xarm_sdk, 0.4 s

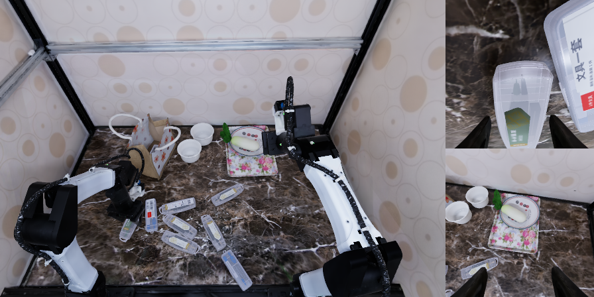R 393 -236 303, 74 12 -66, 17 -99 1, 71. L 257 265 21, -16 -3 -99, -25 -97 6, 63. Camera -137 -69 882, 65 0 -76, -1 -100 0
right.set_servo_cartesian([393.3, -235.8, 302.9, 178.7, -48.7, 10.8])
right.set_gripper_position(635)
left.set_servo_cartesian([256.7, 265.3, 21.4, 176.3, 8.4, -15.0])
left.set_gripper_position(567)

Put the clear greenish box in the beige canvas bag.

right.set_servo_cartesian([393.5, -235.7, 303.2, 178.7, -48.7, 10.8])
right.set_gripper_position(646)
left.set_servo_cartesian([256.9, 265.2, 21.1, 176.3, 8.3, -14.9])
left.set_gripper_position(204)
